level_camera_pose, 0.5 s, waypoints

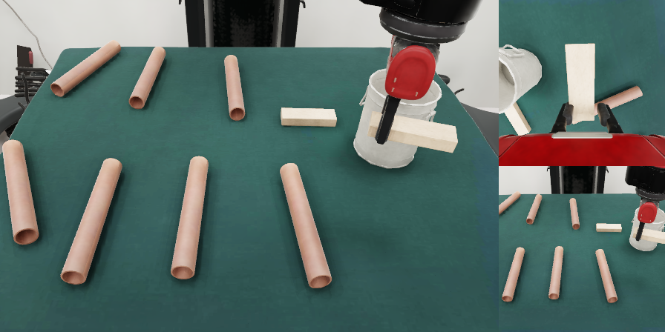R 161 259 358, 0 100 -2, -32 -2 -95, 30. Camera 404, 2 68 73, 100 -3 0
R540565339500600498468498405030

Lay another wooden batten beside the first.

R521592362499600500499500400018
